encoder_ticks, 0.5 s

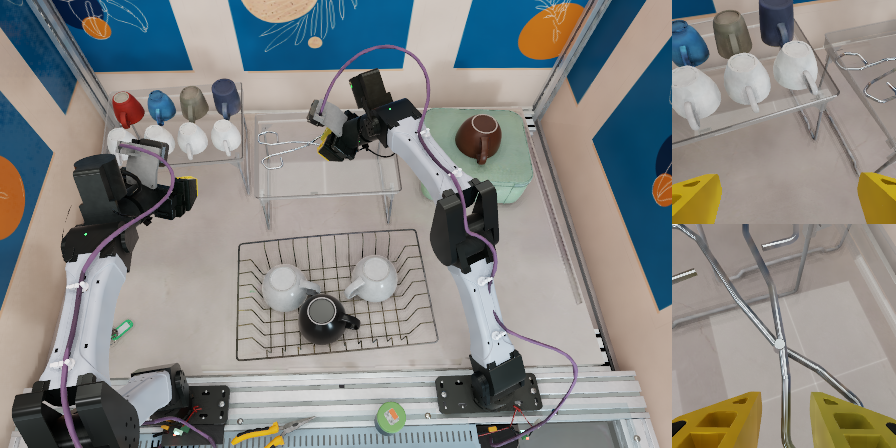R joints 23 137 131 -47 -29 -41, 517 2 157, 29 66 -69, 94 -32 10, 24. L joints 8 65 57 -24 20 11, 361 291 261, 83 -23 -51, -27 -96 1, 70. Camera -144 2 964, 49 -2 -87, -4 -100 0
2309,3601,3537,1518,1714,1583,24,2138,2791,2699,1777,2275,2173,70

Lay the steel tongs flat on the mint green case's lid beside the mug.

2309,3604,3541,1517,1714,1581,0,2138,2791,2699,1777,2275,2173,70
